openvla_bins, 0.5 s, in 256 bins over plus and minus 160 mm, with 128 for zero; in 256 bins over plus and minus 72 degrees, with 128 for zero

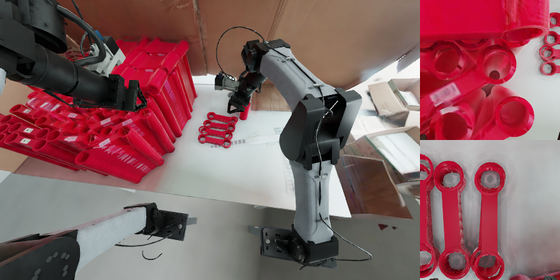R 93 -149 582, -36 35 87, 30 -84 46, 73. L -218 -100 362, 13 1 99, 99 10 -13, 92. Camera 551, -8 -49 -87

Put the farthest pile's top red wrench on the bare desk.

120 134 146 127 129 128 100 128 128 128 128 128 128 255
